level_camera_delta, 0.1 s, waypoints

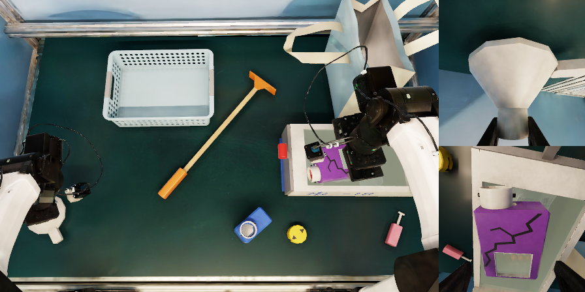R 284 698 189, 0 100 -5, -17 5 98, 91. L -459 759 69, -58 77 -25, 42 2 -91, 30. Camera 853, -1 96 29, 100 1 0

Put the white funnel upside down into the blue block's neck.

R501500500500500499501 L501480495499500500470
